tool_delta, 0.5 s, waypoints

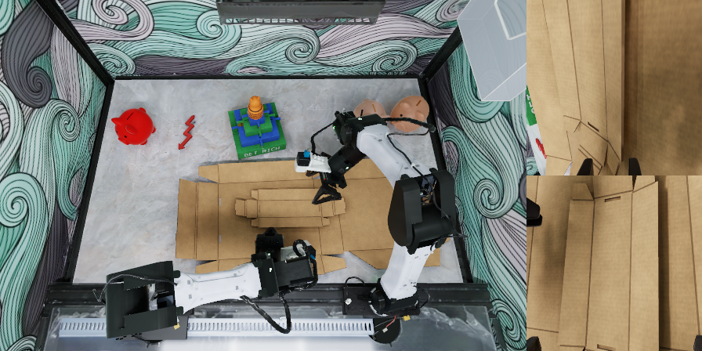R 140 808 266, -55 76 -34, -5 38 93, 98. L 18 837 135, 3 70 71, 2 71 -70, 21. Camera 893, 0 94 35, 100 0 0

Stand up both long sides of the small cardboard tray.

R497493503505501504500 L487500507504495502499
